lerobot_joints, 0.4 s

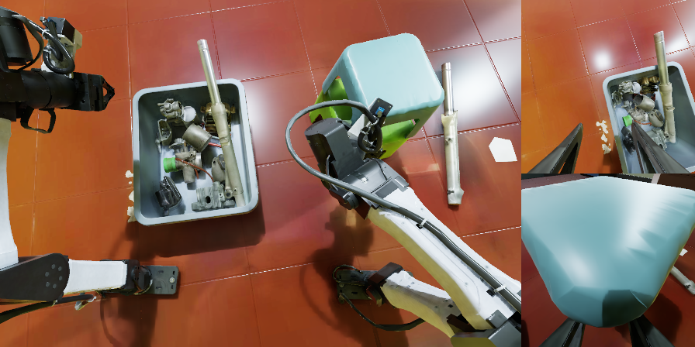R joints 35 81 62 -36 53 48, 348 -230 221, 74 -44 -50, -51 -86 -1, 46. L joints 6 94 108 -72 6 9, 391 333 299, 53 -4 -85, -9 -100 -1, 63. Camera 90 -24 784, 26 2 -97, 2 -100 -2
{"right_j1.pos": 34.6, "right_j2.pos": 80.5, "right_j3.pos": 61.7, "right_j4.pos": -36.0, "right_j5.pos": 52.5, "right_j6.pos": 48.4, "right_grip.pos": 50, "left_j1.pos": 5.6, "left_j2.pos": 94.2, "left_j3.pos": 107.6, "left_j4.pos": -71.8, "left_j5.pos": 5.8, "left_j6.pos": 9.3, "left_grip.pos": 69}

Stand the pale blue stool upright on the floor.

{"right_j1.pos": 29.4, "right_j2.pos": 77.9, "right_j3.pos": 70.7, "right_j4.pos": -45.0, "right_j5.pos": 50.2, "right_j6.pos": 45.1, "right_grip.pos": 0, "left_j1.pos": 5.6, "left_j2.pos": 94.2, "left_j3.pos": 107.6, "left_j4.pos": -71.8, "left_j5.pos": 5.8, "left_j6.pos": 9.3, "left_grip.pos": 70}
